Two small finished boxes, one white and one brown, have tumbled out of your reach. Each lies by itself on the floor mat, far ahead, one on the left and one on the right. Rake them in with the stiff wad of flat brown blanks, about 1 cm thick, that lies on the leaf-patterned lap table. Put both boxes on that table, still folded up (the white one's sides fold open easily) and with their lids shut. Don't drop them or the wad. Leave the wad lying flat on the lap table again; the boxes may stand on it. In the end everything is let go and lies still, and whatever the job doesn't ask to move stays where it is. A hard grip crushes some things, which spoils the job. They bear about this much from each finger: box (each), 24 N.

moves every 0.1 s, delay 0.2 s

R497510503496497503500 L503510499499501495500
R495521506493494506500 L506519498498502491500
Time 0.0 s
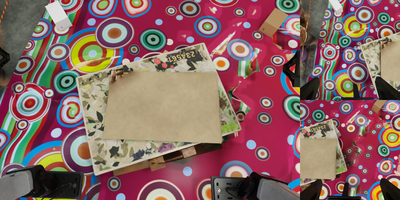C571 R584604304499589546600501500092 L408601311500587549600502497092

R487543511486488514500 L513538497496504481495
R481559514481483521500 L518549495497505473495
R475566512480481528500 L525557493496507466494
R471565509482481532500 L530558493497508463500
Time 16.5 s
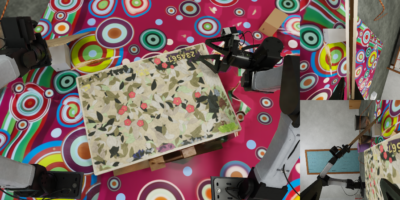C571 R541652346404500526500600498092 L405657352475574562484433573012

L492492513512498507490
L492489512512498507490
L492492508509498508490
L492504501503498507490
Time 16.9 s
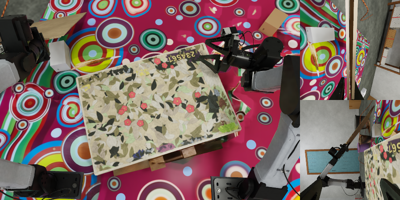C571 R541652346404500526500600498092 L404648358472560575485420558012

L493513496499498506490
L495521493495498505490
L496523491494499504490
L496525490493499504490
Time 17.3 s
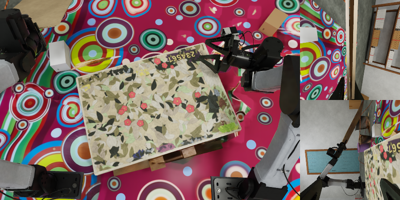C571 R541652346404500526500600498092 L402641362470549582487413547012

L497525491493499504490
L497524491494499503490
L497524491494499503490
L497522492494499503490
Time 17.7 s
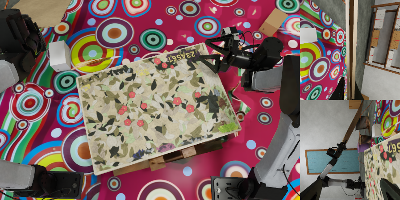C571 R541652346404500526500600498092 L402641362469548582488412547012

L498516495495499502490
L499510499497499501490
L500509500
L500508500
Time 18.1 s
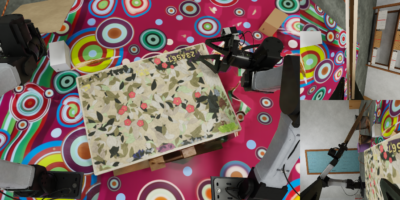C571 R541652346404500526500600498092 L401644360468550580489414550012

L501508500
L501507500
L501504500
L501502500
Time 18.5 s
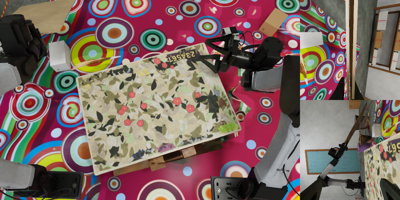C571 R541652346404500526500600498092 L401645360467551579489414550012

hold
hold
L505501500502504500490
L509502501504507500490
L519504502508515500490
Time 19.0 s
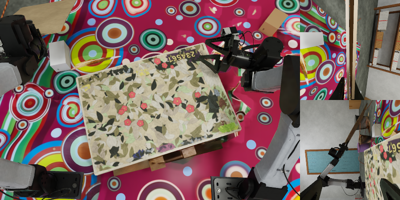C571 R541652346404500526500600498092 L401646360467551579489414551012

L527504503511522500490
L534505503512528500490
L538508502511531500490
L540510501510532499490
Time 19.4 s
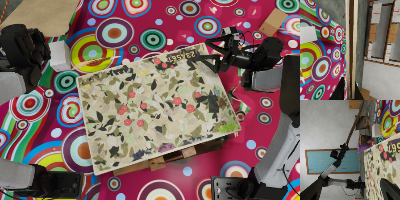C571 R541652346404500526500600498092 L405646361476541588495409541012

L540510500510533498490
L540508499510534497490
L541506498510534496490
L543504497509536496490
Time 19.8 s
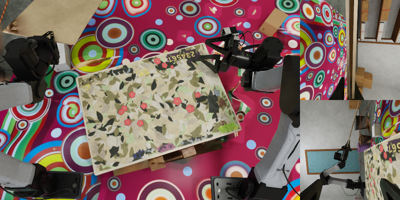C571 R541652346404500526500600498092 L416649361503528596504404528012

L545504495509537495490
L545503494508538494490
L545499495509538494490
L545493497509538494490
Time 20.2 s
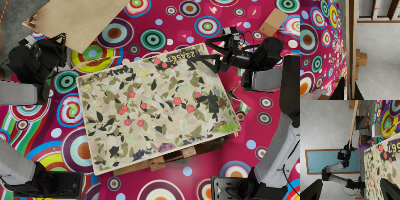C571 R541652346404500526500600498092 L427653361532518593506402517012

L544487498510539493490
L543485497508539493490
L542488494506539493490
L538491491504536495490
